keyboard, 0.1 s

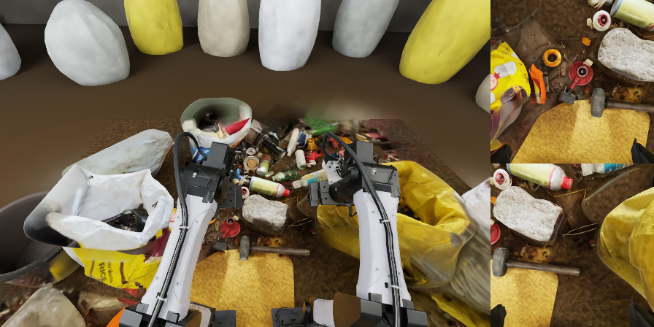R 258 539 388, -5 89 45, 100 2 6, 92. L -64 536 371, -2 89 45, 100 -1 6, 92. Camera 849, 2 71 70, 100 -3 0

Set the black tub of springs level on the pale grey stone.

R> d1 f2 w9 l1 x5
